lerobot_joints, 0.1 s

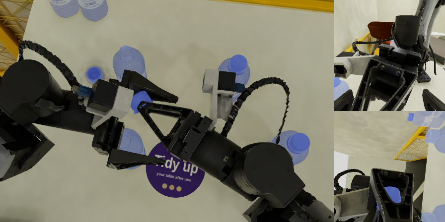R joints 49 85 25 62 -15 84, 232 26 221, 43 90 4, 12 -2 -99, 30. L joints -33 87 30 56 60 0, 209 -2 221, -7 -100 -1, -100 7 2, 92. Camera 92 -22 701, 29 4 -96, 13 -99 0
{"right_j1.pos": 49.4, "right_j2.pos": 84.6, "right_j3.pos": 24.6, "right_j4.pos": 62.2, "right_j5.pos": -15.3, "right_j6.pos": 83.6, "right_grip.pos": 32, "left_j1.pos": -33.2, "left_j2.pos": 87.1, "left_j3.pos": 29.9, "left_j4.pos": 56.2, "left_j5.pos": 60.4, "left_j6.pos": 0.1, "left_grip.pos": 98}

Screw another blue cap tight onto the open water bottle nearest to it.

{"right_j1.pos": 50.4, "right_j2.pos": 77.2, "right_j3.pos": 21.9, "right_j4.pos": 55.2, "right_j5.pos": -14.1, "right_j6.pos": 88.7, "right_grip.pos": 0, "left_j1.pos": -33.2, "left_j2.pos": 87.0, "left_j3.pos": 30.1, "left_j4.pos": 56.4, "left_j5.pos": 60.6, "left_j6.pos": -0.1, "left_grip.pos": 100}
